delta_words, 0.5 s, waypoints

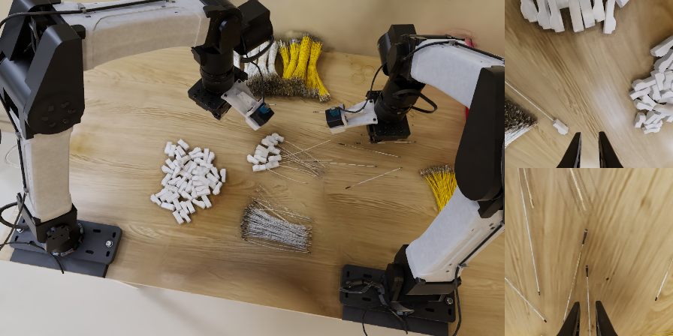R 257 670 372, 1 100 -1, -2 1 100, 17. L -63 631 407, -3 100 -3, -60 -4 -80, 19. Camera 704, 0 91 41, 100 0 0

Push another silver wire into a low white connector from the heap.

R right 0 tipaway 0 open 1 L right 5 up 4 near 58 tipaway 1 cw 37 tipright 2 close 1
